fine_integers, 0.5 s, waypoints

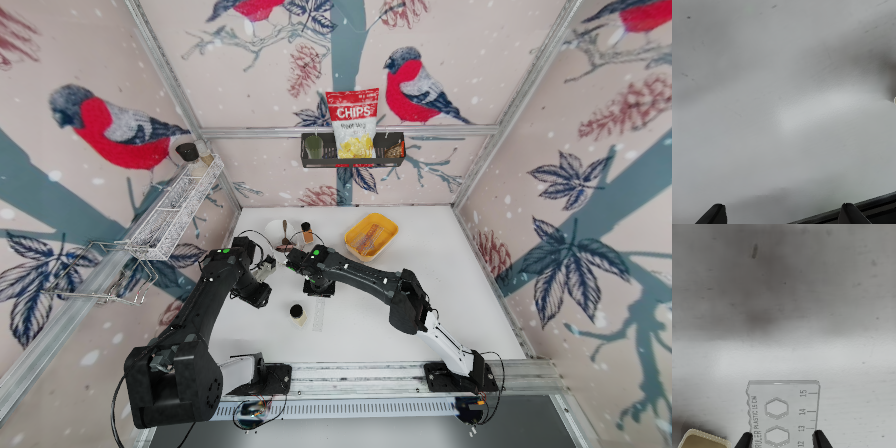R 246 118 69, 5 2 -100, -9 -100 -2, 30. L 206 321 127, -1 0 -100, -42 -91 0, 54. Camera -52 62 798, 65 0 -76, -1 -100 -1
24584,11766,6932,-31170,1487,-700,3010,20569,32085,12674,30639,-6808,-131,5436

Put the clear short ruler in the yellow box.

31250,7226,11819,-30340,-6609,-2129,0,20574,32094,12687,30648,-6808,-103,5450
